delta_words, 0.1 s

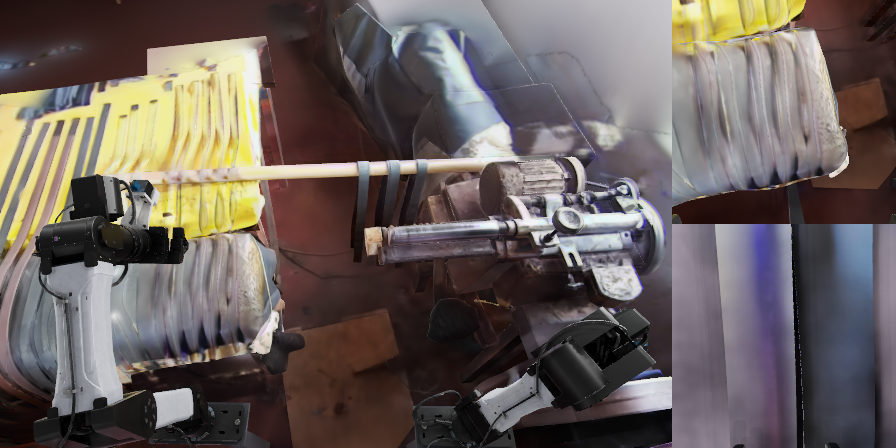R 569 982 248, 33 94 8, 7 6 -100, 37. L -361 660 388, 2 88 48, 100 0 -3, 95. Camera 974, -2 83 55, 100 2 0

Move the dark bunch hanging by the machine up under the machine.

R right 7 down 19 away 4 tipaway 2 ccw 2 tipright 1 close 1 L right 0
